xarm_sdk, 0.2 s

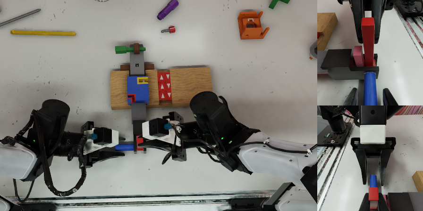R 163 -1 82, -3 91 -40, 100 3 -1, 10. L 160 58 29, 0 -91 -42, -100 0 0, 32. Camera 0 0 854, 31 -5 -95, -3 -100 4
right.set_servo_cartesian([162.5, -1.0, 82.3, -178.8, -66.2, 90.3])
right.set_gripper_position(96)
left.set_servo_cartesian([160.0, 58.2, 29.0, 179.8, -65.3, -89.8])
left.set_gripper_position(292)

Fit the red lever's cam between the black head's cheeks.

right.set_gripper_position(0)
left.set_servo_cartesian([159.8, 62.0, 24.4, 178.3, -64.2, -87.4])
left.set_gripper_position(297)
